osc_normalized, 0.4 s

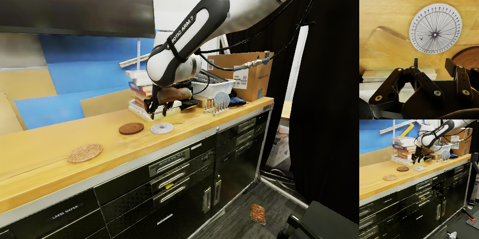R 734 87 394, 35 4 -94, -5 100 3, 60. Camera 158 338 626, 78 -50 -38, -55 -83 -4

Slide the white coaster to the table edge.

[0.009, 0.020, -0.007, -0.001, -0.002, 0.005, -0.36]
